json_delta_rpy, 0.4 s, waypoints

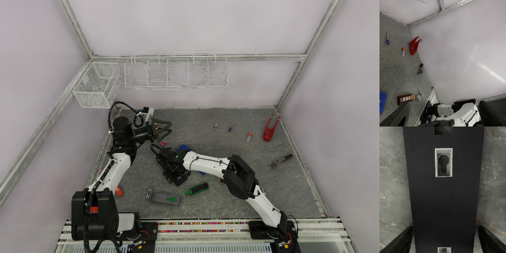R 263 133 17, 20 15 -97, 64 -77 1, 85. L 334 144 316, 30 -95 -1, -33 -11 94, 85. Camera -118 54 881, 63 0 -78, -1 -100 -1

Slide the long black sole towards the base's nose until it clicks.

{"right": {"position": {"x": -0.6, "y": 0.1, "z": 10.6}, "rotation": {"roll": 0.3, "pitch": -0.4, "yaw": 0.0}, "grip": 0.94}, "left": {"position": {"x": -1.9, "y": 1.6, "z": -6.4}, "rotation": {"roll": 2.8, "pitch": 2.6, "yaw": 1.3}, "grip": 0.94}}
